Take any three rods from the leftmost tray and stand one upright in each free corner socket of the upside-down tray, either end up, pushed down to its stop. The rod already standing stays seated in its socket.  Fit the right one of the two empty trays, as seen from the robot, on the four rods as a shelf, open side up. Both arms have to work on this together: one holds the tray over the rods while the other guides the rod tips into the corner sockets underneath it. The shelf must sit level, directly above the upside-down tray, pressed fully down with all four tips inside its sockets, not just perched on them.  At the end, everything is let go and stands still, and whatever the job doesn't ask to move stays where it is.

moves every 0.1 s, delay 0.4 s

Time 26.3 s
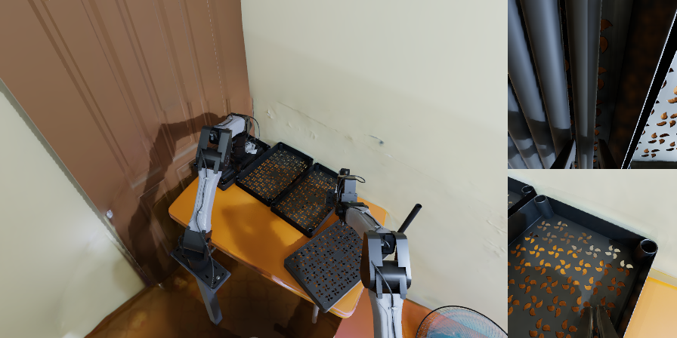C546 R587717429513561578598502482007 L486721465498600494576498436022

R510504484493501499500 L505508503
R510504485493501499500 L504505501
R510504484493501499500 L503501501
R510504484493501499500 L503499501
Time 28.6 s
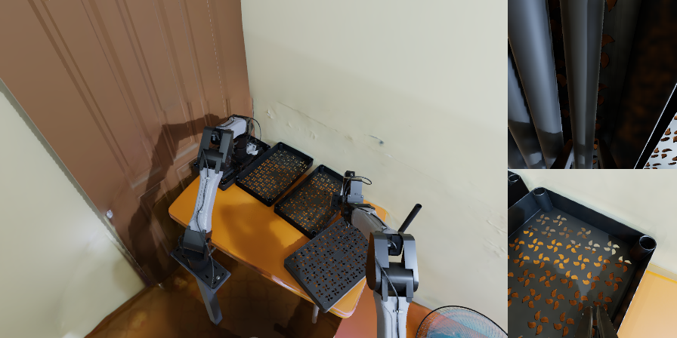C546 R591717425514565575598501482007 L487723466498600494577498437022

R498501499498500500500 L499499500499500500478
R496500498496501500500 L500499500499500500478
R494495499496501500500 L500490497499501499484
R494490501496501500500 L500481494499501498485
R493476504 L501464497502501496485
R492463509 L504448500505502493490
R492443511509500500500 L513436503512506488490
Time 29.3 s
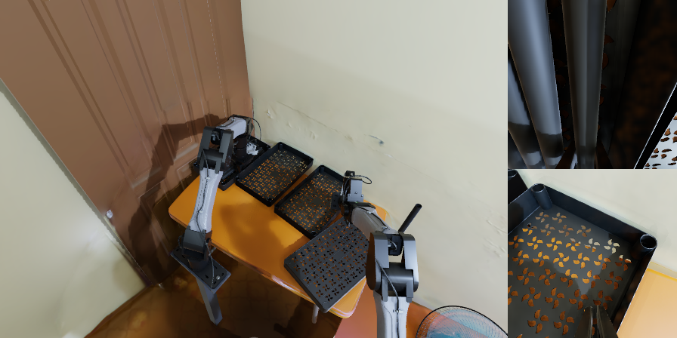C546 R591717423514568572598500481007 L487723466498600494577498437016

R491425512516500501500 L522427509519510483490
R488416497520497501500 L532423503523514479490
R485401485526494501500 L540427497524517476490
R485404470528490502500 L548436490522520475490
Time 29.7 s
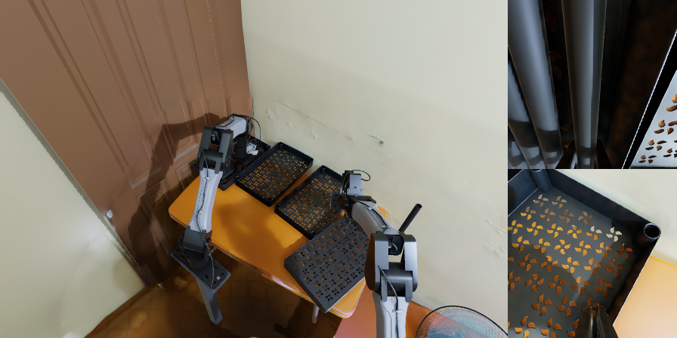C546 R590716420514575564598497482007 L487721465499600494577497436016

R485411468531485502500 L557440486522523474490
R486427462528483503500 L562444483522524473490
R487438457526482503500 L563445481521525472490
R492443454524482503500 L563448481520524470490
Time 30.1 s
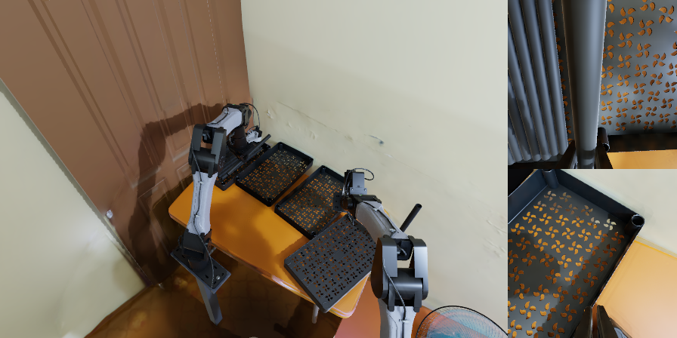C546 R588706410513576563598497483007 L493702463515599509570496429016

R492443452524481503500 L563450481518524468490
R488441453525479503500 L563453479517524467490
R485443452526477504500 L563453478516525467490
R483448452527474504500 L563452476517525466490
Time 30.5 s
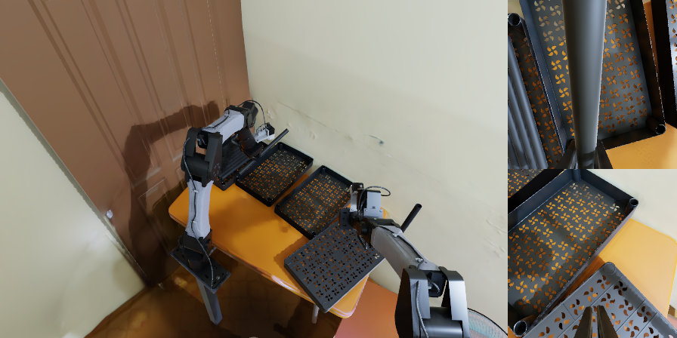C546 R585698387503573568600501495007 L508692454537592516553493415016

R483454451527471504500 L563449475517525466490
R482463448527468504506 L561448474518525465490
R481470444526466504506 L560445474518524464490
R484474443525468503510 L559445472517524464490
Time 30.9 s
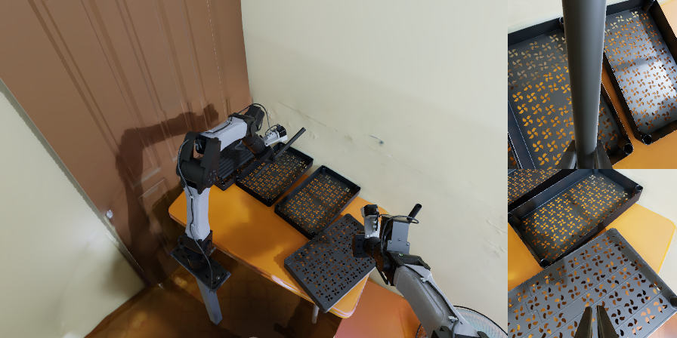C546 R585691363489568573599507509007 L524687446561579512533489406016

R487475443526470503507 L559443470515524463490
R490477452524475501507 L561445466512524463490
R490481459521479499500 L562450463509525463490
R489481467520481498506 L563460460505526465490
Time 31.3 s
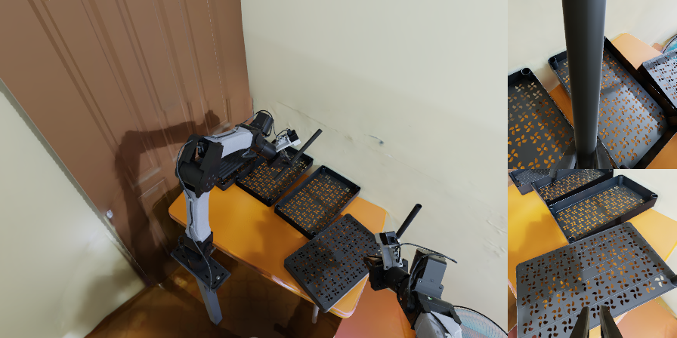C546 R585687343470556577595511529013 L540684437579561503511490401016

R491480470520484497500 L563472458501526467490
R494479478519486496500 L560484458498525472490
R497476484518488494500 L557488457498524474490
R507477492517492495500 L551492463499520478490
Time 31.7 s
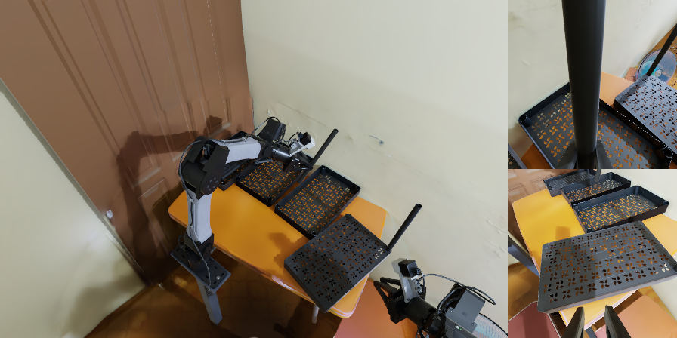C546 R587686327458547578590511542022 L557676426592536488488497401016

R518479497514498496500 L547494470501515481490
R515480503514499496500 L538493480503509485490
R509480506513499495500 L532495486504505489490
R504480507513498495500 L524494489504504491490
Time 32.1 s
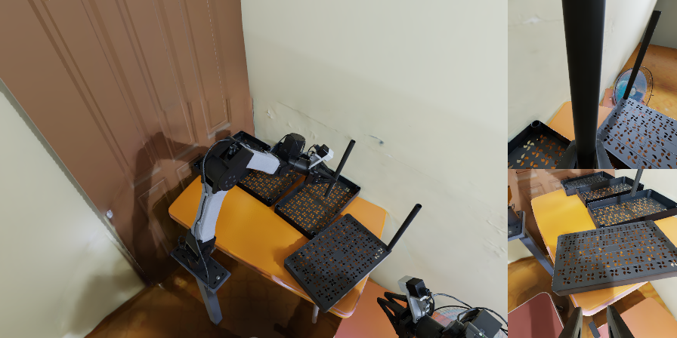C546 R587687318451543576586510550025 L577682413592517465466493406016

R505481508513499496500 L520495491504503493490
R506481509512500496500 L514491496504502493490
R507482509512500497500 L510487500505500493490
R507484508510500497500 L508483503505500492490
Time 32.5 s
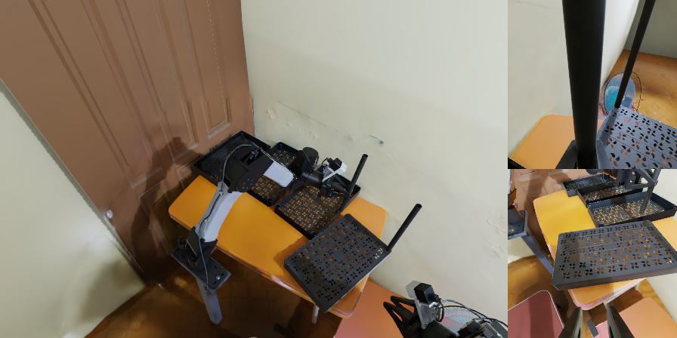C546 R590686316450542576585509551025 L588689405589510456456492410016

R505488507508500498500 L508481504505500492490
R504493504506501499500 L508481504505500492490
R503497503503501499500 L507482504505500492490
R503499502 L506485503504500493490
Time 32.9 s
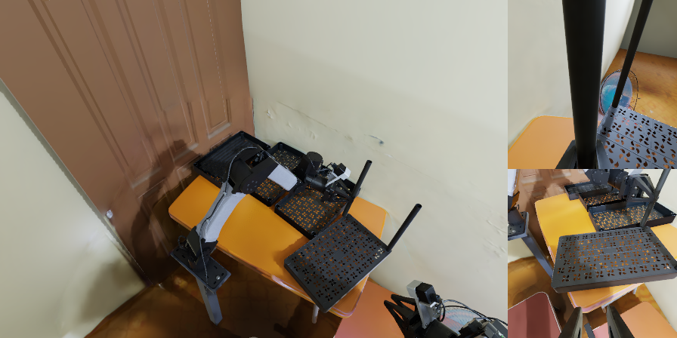C546 R590684317450539577585505553025 L590692403588510453454491412016

R502501501 L503492501502500496490
L502497500
hold
hold
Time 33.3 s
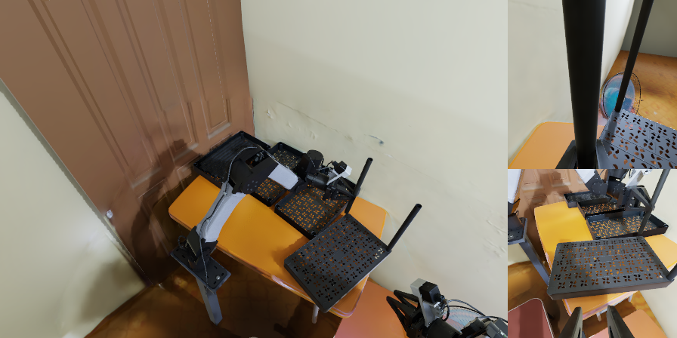C546 R591681318450535580585502552025 L591689404588508454454495411016

hold
hold
R499501499
R499501499
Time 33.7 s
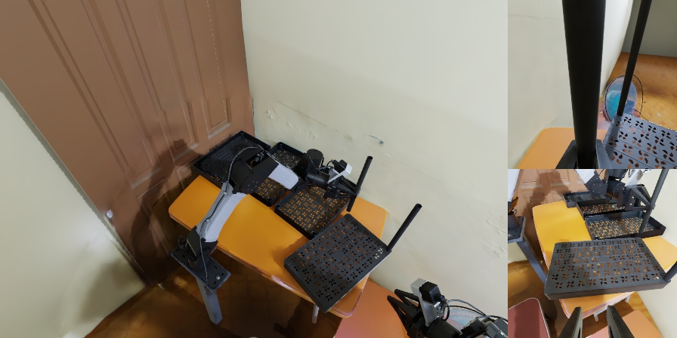C546 R591681319451535580585500552025 L592687404589506454454498411016

hold
R499501499
hold
hold
R499502499
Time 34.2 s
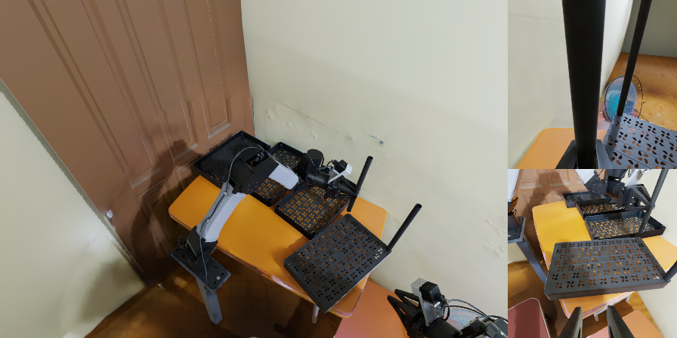C546 R591681319451535580585500552025 L592687404589506454454498411016

R499502499
R499502499
R499502499
R499502499
R499502499
L501503498
L502505496
L503507495
L503507495
L502507498
L500507500
L500506501
L499504501
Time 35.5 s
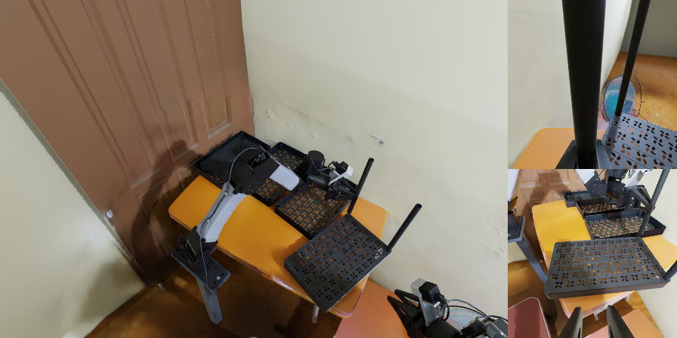C546 R591681319451535580585500552025 L593689402588507453453497412016

L499503501
hold
hold
L499502500
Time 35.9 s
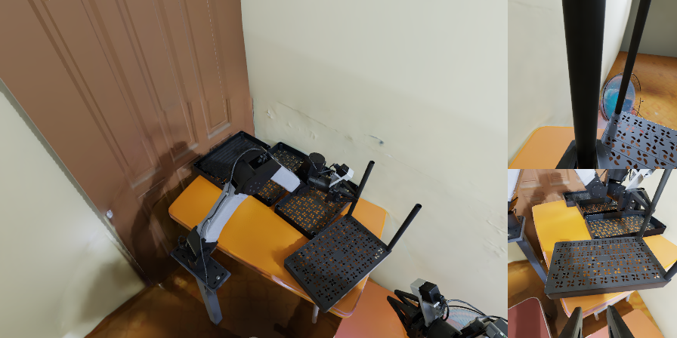C546 R591681318451535580585500552025 L593691402588507453453496412016

L499502501
L498502500
L498503500
L498503500
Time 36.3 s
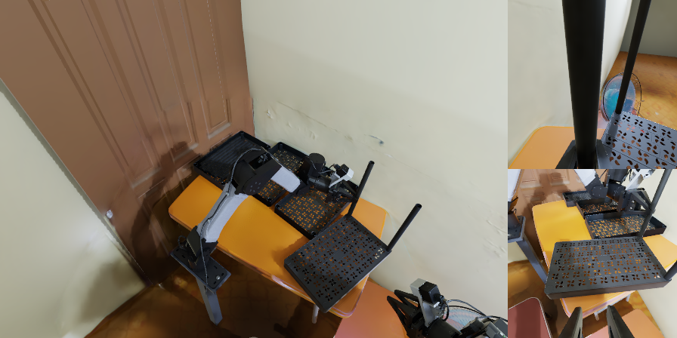C546 R591681318451535580585500552025 L593691402588507453453497412016

L498503500
L499502500
L499502500
hold
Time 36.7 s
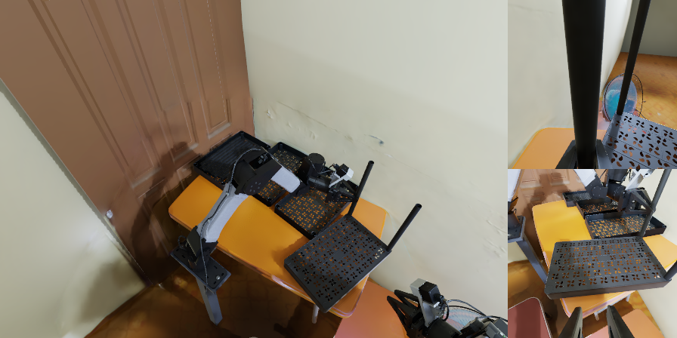C546 R591681318451535580585500552025 L593690402588506454454498411016

hold
hold
hold
L500503500
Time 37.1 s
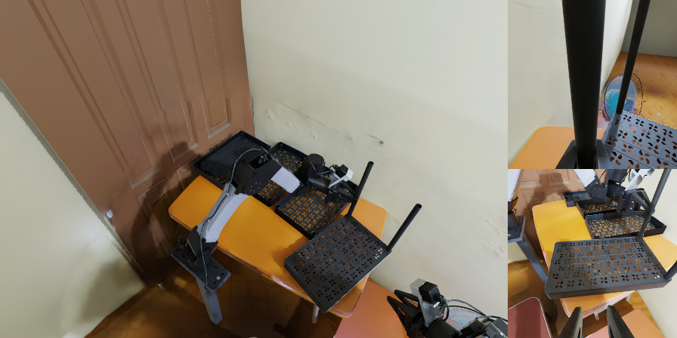C546 R591681318451535580585500552025 L593691402588506454454498411016

L500506500
L500506500
L500508500
L500508500
L500506501
L500504500
L500503500
hold
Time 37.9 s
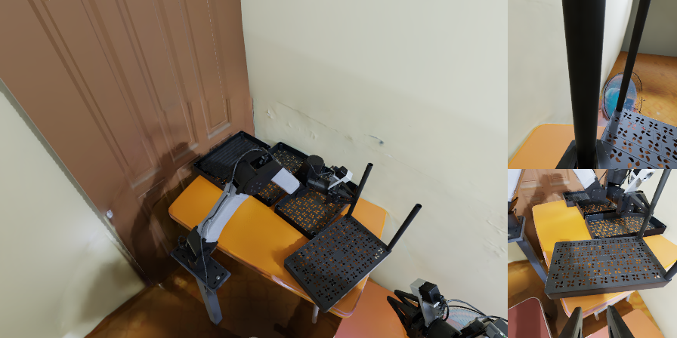C546 R591681318451535580585500552025 L593693402588507454454497411016

hold
hold
L500504500
L500506500
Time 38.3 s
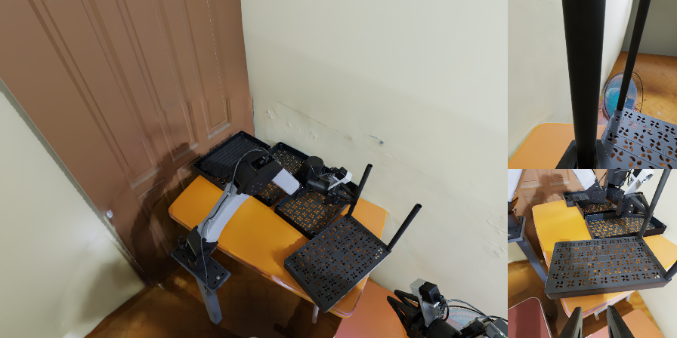C546 R591681318451535580585500552025 L593694402588506454454498411016

L500507500
L500508500
L500507500
L500506500
L499503500501500499535
L499502500501500500535
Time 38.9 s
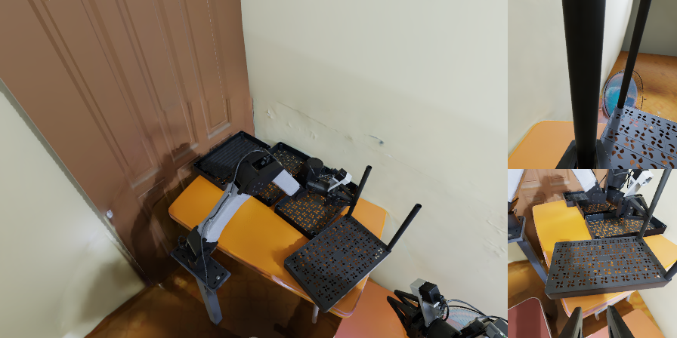C546 R591681318451535580585501552025 L593696402588507454454497411016

L499502500500500500527
hold
hold
hold
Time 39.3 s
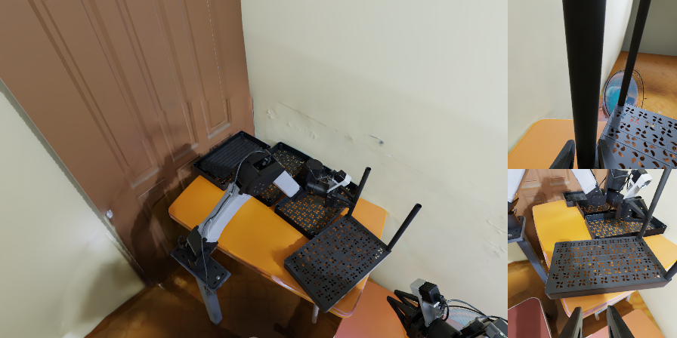C546 R591681318451535580585501552025 L593698402588506454454498411036

hold
hold
hold
hold
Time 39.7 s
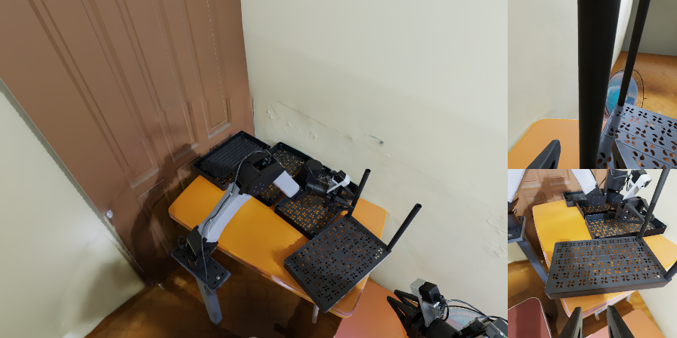C546 R591681318451535580585501552025 L593698402588506454454498411050

hold
hold
hold
L492510500501501506500
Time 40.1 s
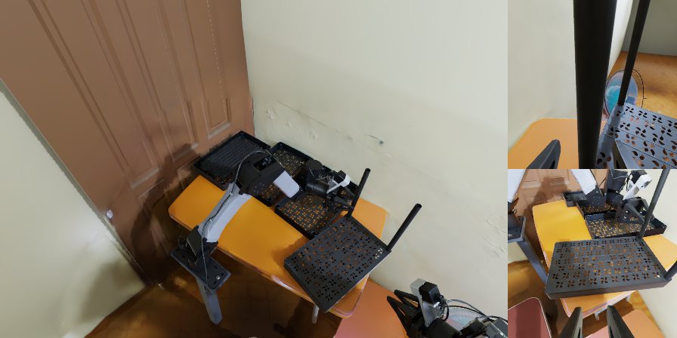C546 R591681318451535580585501552025 L593698402588506454454498411050

L483519501502503512500
L474519504503503517500
L466510509504503519500
L467493515506503518500
L472480518507503516500
L477475522507501516500
L477474526507499517500
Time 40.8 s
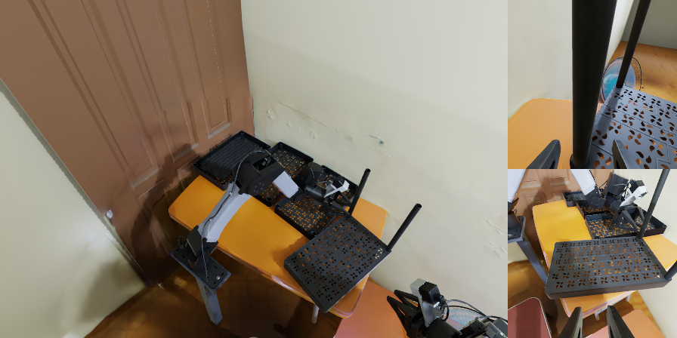C546 R591681318451535580585501552025 L589707402587518453454491411050

L469474531506494518494
L463473535505490519494
L453473534504486520494
L447472533503483519500
